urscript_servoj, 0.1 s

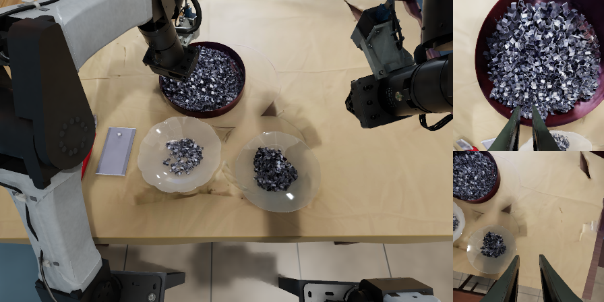R joints 4 73 67 -55 -2 -15, 309 -198 193, 47 8 -88, 32 -94 8, 32. L joints -12 126 104 -58 1 7, 456 133 61, 16 -5 -98, -31 -95 0, 18. Camera 59 1 549, 40 3 -92, 4 -100 -2
servoj([0.0761, 1.2823, 1.1684, -0.9633, -0.0409, -0.2538]) # right
rq_move(168) # right
servoj([-0.2008, 2.1938, 1.8146, -1.0167, 0.0196, 0.1172]) # left
rq_move(205) # left

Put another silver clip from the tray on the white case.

servoj([-0.2005, 2.2072, 1.8206, -1.0149, 0.0207, 0.1199]) # left
rq_move(202) # left
